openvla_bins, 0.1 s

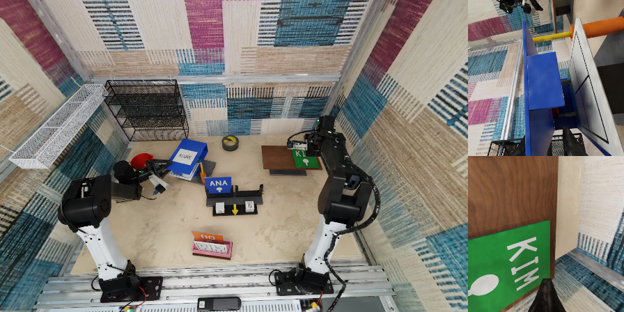R 348 -43 872, 0 5 100, 1 -100 5, 0. L -291 37 821, 88 -37 30, -5 54 84, 29. Camera 784, -1 -65 -76

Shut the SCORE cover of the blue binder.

128 128 128 128 128 128 0 120 133 122 127 129 130 101
